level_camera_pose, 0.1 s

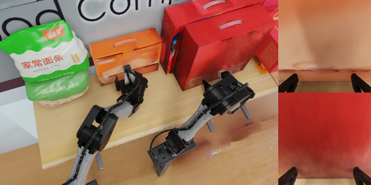R 364 997 593, -35 22 91, 93 1 36, 93. L -63 991 609, -29 35 89, 95 -1 31, 93. Camera 1046, 0 89 46, 100 0 0
R591749398465522591593501536093 L484748402471535589595499531093

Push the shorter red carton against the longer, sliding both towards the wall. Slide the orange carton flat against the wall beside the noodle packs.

R588747406464521591593496538093 L478746406466530589593496537093
